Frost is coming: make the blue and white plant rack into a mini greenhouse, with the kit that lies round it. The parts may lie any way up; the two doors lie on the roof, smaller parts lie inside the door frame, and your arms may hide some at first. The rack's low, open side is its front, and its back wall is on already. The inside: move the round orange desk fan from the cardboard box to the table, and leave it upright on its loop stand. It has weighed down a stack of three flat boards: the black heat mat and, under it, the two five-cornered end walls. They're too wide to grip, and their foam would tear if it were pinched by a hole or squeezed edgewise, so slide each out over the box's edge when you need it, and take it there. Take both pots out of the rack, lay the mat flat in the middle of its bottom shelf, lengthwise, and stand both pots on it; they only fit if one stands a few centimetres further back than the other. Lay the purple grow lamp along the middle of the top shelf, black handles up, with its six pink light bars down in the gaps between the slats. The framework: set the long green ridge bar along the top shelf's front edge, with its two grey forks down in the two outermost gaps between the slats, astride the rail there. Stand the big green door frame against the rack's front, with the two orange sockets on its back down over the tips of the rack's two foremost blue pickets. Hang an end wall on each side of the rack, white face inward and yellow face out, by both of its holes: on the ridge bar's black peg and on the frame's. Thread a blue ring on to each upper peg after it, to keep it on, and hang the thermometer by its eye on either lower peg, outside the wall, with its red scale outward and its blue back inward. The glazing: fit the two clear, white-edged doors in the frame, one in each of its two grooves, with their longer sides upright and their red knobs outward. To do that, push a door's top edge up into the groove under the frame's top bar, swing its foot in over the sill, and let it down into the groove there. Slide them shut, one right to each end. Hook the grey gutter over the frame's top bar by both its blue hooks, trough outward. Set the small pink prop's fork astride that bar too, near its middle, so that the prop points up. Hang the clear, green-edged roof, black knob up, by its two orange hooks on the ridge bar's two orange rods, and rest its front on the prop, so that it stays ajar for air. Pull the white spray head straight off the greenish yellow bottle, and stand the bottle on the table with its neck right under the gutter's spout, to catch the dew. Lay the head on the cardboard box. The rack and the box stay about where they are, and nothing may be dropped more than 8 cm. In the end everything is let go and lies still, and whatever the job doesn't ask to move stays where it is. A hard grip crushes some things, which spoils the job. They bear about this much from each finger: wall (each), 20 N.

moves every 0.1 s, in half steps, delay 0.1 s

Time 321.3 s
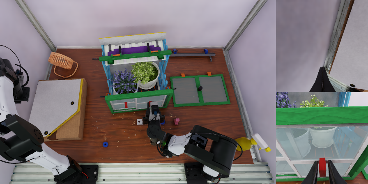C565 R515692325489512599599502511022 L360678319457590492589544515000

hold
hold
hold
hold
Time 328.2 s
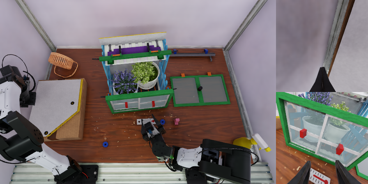C565 R510692306463516592587472540051 L360691319457590493589544515000

R414482462519446465500
R411474467522448469500
R408468470526448470500
R407468472529448472500
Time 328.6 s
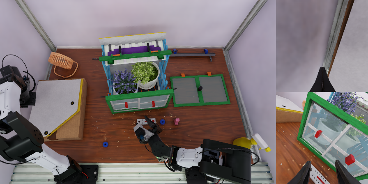C565 R502692303449517584571452553051 L360690319457590493589544515000

R407470472529448472500
R408474475531448473500
R409476477532448476500
R409480477533448474500
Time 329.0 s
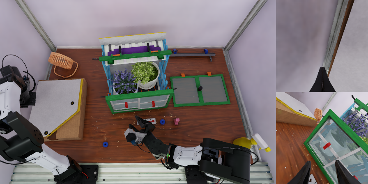C565 R493689302437515577554438556051 L360690319457590493589544515000

R407482476536446477500
R405480475537446480500
R405484475537446483500
R405482475538446485500
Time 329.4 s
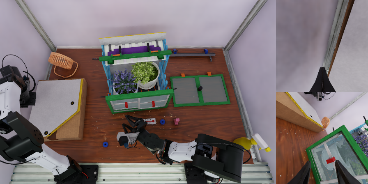C565 R483688302425514564531421554051 L360690319457590493589544515000

R406480478541446489500
R408482479542446492500
R410484478546448493500
R413488477546450496500
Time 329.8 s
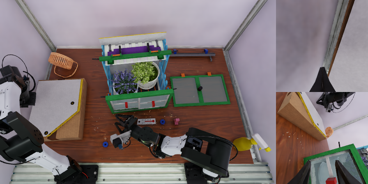C565 R472689303415512551513411543051 L360690319457590493589544515000

R416490476549452500500
R421494479553454502500
R429500481552458503500
R439502479547462505500
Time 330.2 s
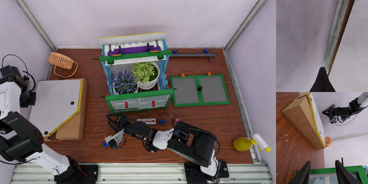C565 R462691304408507538502403525051 L360690319457590493589544515000

R449498477538468505500
R460496478529472505500
R467496481521478506500
R470500483517482506500
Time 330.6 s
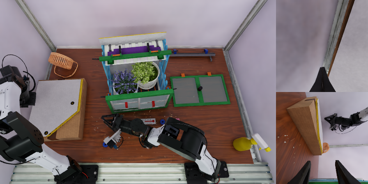C565 R457694304405503530499400509051 L360690319457590493589544515000

R473506487513484504500
R474506485511484505500
R475506488511484505500
R475506488509486504500
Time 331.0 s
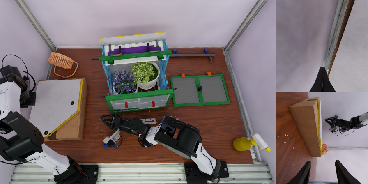C565 R455696305404502527499400504051 L360690319457590493589544515000

R478502487507486504500
R481498484506486505500
R482494482504486504500
R482496482504488506500
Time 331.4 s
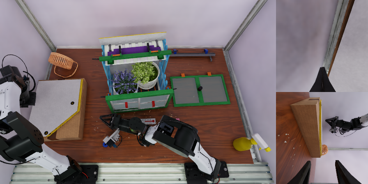C565 R454697305404501527499400501051 L360690319457590493589544515000

R482496482502488505500
R482496482502488505500
R486496482501490503500
R491496487501492503500
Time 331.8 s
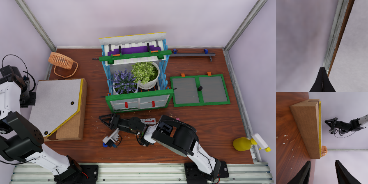C565 R453697305403500524500400500051 L360690319457590493589544515000

R495498491
R497500496
hold
hold
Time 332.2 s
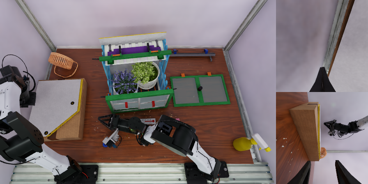C565 R453696304402499522501400500051 L360690319457590493589544515000

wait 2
L498514508502504501500
L497526516503504504500
L497532521504506504500
L496526522504506504500
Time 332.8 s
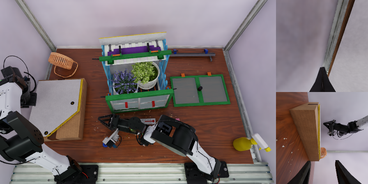C565 R453696304402499522501400500051 L360693319456590494588544515000

L498524517504506502500
L500522509500506500500
L503524504496504498500
L504524500495504497500
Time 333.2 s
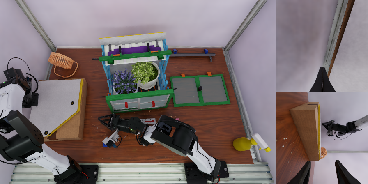C565 R453696304402499522501400500051 L360695320455589496588545516000

L504524500495504497500
L505526498493504496500
L505524498493504496500
L504518502495504497500
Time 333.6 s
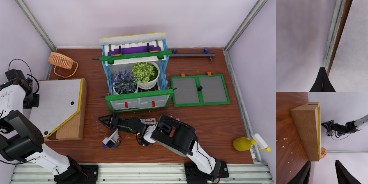C565 R452696304402499521501400500051 L360697320455589495588545515000

L504518502495504497500
L504518502495504497500
L503518504495504497500
L503518504495504497500
L503516504495504497500
L502514501
L500506500
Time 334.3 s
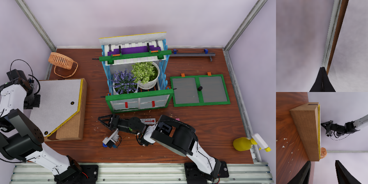C565 R452696304402499521501400500051 L361699320456590494589544513000

hold
L509500509500504500500
L519500516500508500500
L526500524500510500500
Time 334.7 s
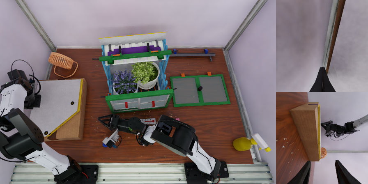C565 R452696304402499521501400500051 L361699320456590494589544512000

L530500526500510500500
L530500521500508500500
L531500520501508498500
L539500512503502499500
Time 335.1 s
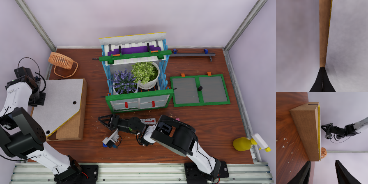C565 R452696304402499521501400500051 L365699324455589496589545506000

L547502505503496499500
L560502501504492497500
L571500497504492496500
L576498495504492491500
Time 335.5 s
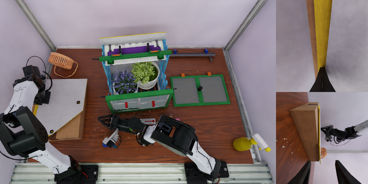C565 R452696304402499521501400500051 L371699327451587497587549504000

L571498492503494490500
L561498490503494490500
L545498486503494490500
L540498486501496489500
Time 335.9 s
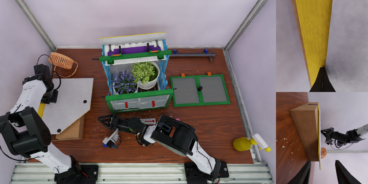C565 R452696304402499521501400500051 L379699328451587498587549505000

L537498487501496489500
L539498488501498489500
L541498489501500489500
L541498489501500489500
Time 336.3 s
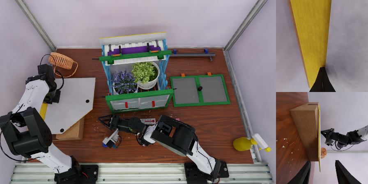C565 R452696304402499521501400500051 L381699328451587498587549505000

L538498490501500489500
L537498489501498489500
L530498488501498489500
L524498487501498489500
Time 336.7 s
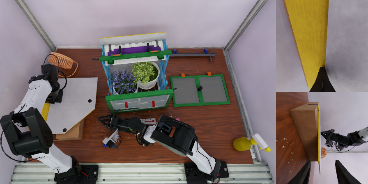C565 R452696304402499521501400500051 L385699329451587499587549503000

L522498486501498489500
L520498486501498489500
L520498487501496489500
L520498487501496489500
L517498488500498491500
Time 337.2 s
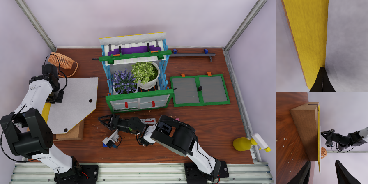C565 R452696304402499521501400500051 L386699328452588499588548504000

L513498491499498493500
L507498495
hold
hold
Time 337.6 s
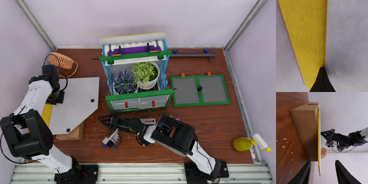C565 R452696304402499521501400500051 L388699327456590498589544504000

hold
hold
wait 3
L496498503
L496498503
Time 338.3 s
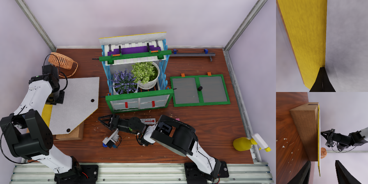C565 R452696304402499521501400500051 L388699327456590498590544504000

L497498505
L497498505
L497498505
L496498507
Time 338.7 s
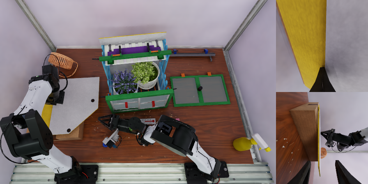C565 R452697304402499521501400500051 L388699326456590497590544504000

L496498507
L495498506
L496500504
L496502503
L496502503
R488510505499496497500 L495488491497500501500
R478520509496490496500 L495474479494500499500
R471526522496492496500 L495460484
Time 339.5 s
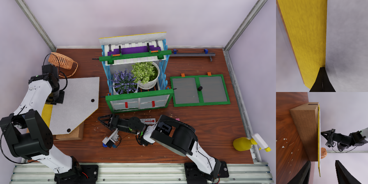C565 R451697304402499521501400500051 L388699327456590498590544504000

R472530526496492496500 L495450488498500499500
R474522525496498496500 L496438485504500500500
R472514520 L498430477509500500500
R472502511 L502422470513500500500
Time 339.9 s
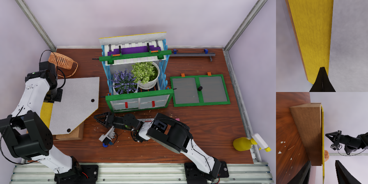C565 R446700307402500518500400501051 L388693327456590498590544504000

R471498510500500500500 L503416470516500499500
R481500506 L505418471516500499500
R491504500500500500500 L506422470514500498500
R498506495 L510426467513502497500
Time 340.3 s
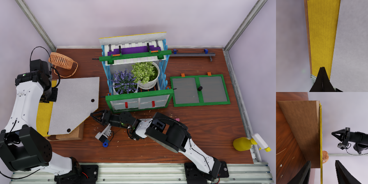C565 R442699309402499518501400501051 L388681324456590506590544508000

R499504497 L512428461512502495500
L517422461514506494500
L522414464518510491500
L526408466521514490500
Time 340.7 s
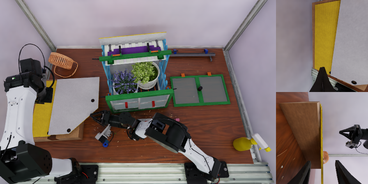C565 R442699308401500517501400501051 L390670319458590513591541510000

L521434475513512491500
L527442482515518487500
L536448486517526484500
L545436486524532483500
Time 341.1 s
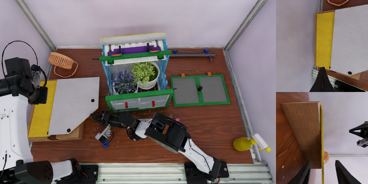C565 R442699308401500517500400501051 L393659317463590524593536508000

L553420484530536484500
L555410483535538484500
L558412482535538484500
L544442488524530487500
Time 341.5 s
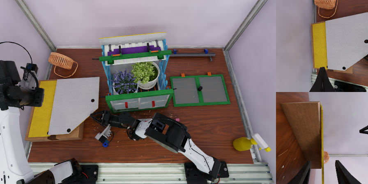C565 R442699308401500517500400501051 L399647314474587542596529499000

L548446488524530487500
L551442487524532487500
L540448491521526490500
L546436487528526489500
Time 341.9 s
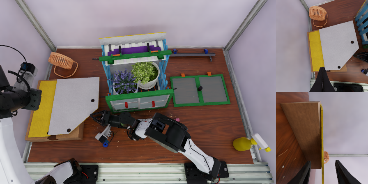C565 R442699308401500517500400501051 L405638312485583554597524490000

L553432484530528488500
L545444486525524490500
L550436485529526490500
L554432485532530489500
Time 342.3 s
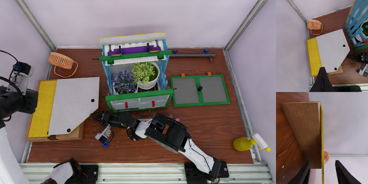C565 R442699309402500517500400501051 L410629310494576565596522483000

L546442487527524491500
L553434484531526491500
L559430480534528490500
L555432478531528491500
